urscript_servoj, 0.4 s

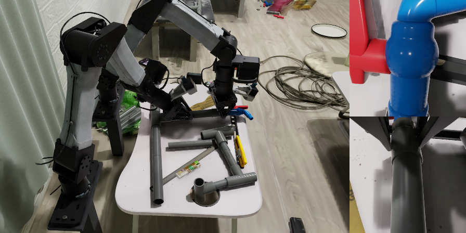R joints 63 115 53 9 44 42, 296 119 27, 82 7 -57, 8 -100 0, 27. L joints -10 123 91 -56 -2 -22, 407 132 28, 4 3 -100, 19 -98 -2, 33. Camera 275 -654 653, -3 77 -64, 100 4 0
servoj([1.1002, 2.0033, 0.9309, 0.1560, 0.7764, 0.7312]) # right
rq_move(182) # right
servoj([-0.1772, 2.1497, 1.5891, -0.9762, -0.0323, -0.3764]) # left
rq_move(166) # left

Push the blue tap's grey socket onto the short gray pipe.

servoj([1.1080, 2.0071, 0.9181, 0.1705, 0.8277, 0.7419]) # right
rq_move(255) # right
servoj([-0.1818, 2.1587, 1.6304, -1.0339, -0.0316, -0.3480]) # left
rq_move(254) # left
